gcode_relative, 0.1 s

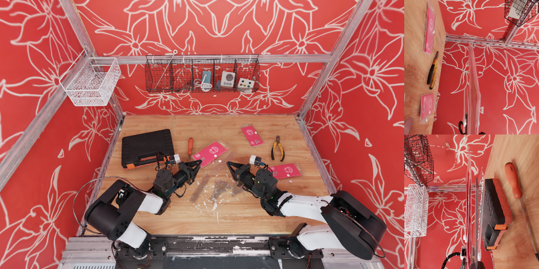R 292 -59 158, 76 63 -14, -11 -9 -99, 1. L 300 75 156, 68 -73 -2, 8 5 100, 9. Camera -133 58 875, 64 0 -77, 0 -100 -1

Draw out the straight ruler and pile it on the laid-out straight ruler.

T1 G91 G1 X-3.4 Y-2.8 Z4.4 A0.4 B-0.6 C0.0 S0.0
T2 G91 G1 X0.0 Y0.0 Z0.0 A0.0 B0.0 C0.0 S5.0
